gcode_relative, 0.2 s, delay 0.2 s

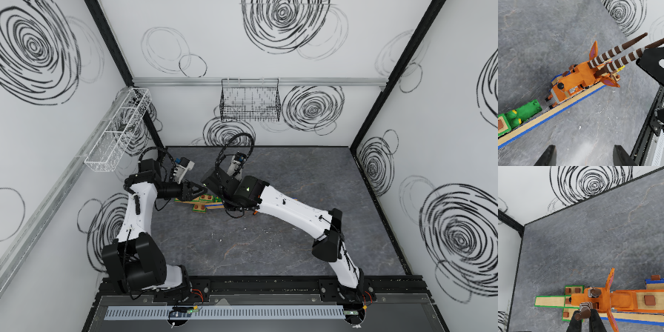R 319 141 277, 80 19 -57, -7 -91 -41, 6. L 295 237 237, 34 -81 -48, -58 -58 57, 42. Camera -126 65 886, 64 -1 -77, 0 -100 1

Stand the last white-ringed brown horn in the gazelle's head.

T1 G91 G1 X0.7 Y-0.4 Z-3.5 A0.2 B-0.1 C0.1 S0.0
T2 G91 G1 X0.0 Y0.0 Z0.0 A0.0 B0.0 C0.0 S42.4
